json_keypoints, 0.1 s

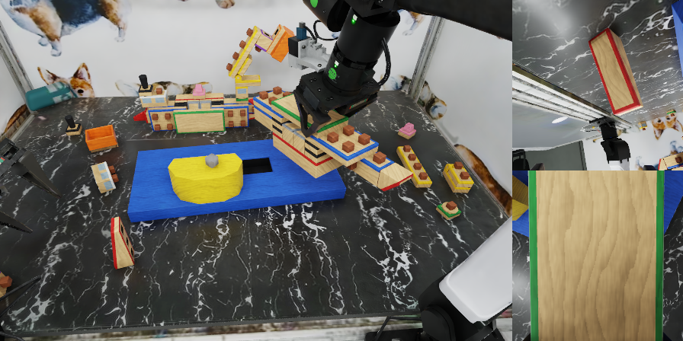R 282 -169 208, 27 13 -95, 49 -87 2, 64. L 169 257 152, -9 -64 -77, 90 -38 22, 56. Camera -158 -35 505, 74 -4 -67, -6 -100 0
{"right": {"points": [249.5, -184.5, 322.6, 261.4, -132.1, 207.5, 302.4, -205.2, 208.9]}, "left": {"points": [179.2, 333.2, 244.1, 203.2, 242.1, 160.4, 134.7, 271.5, 143.7]}}

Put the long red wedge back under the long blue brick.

{"right": {"points": [249.5, -184.5, 322.6, 271.2, -149.6, 207.8, 292.5, -187.6, 208.5]}, "left": {"points": [169.6, 337.3, 240.1, 208.0, 243.5, 165.0, 132.4, 255.5, 151.6]}}
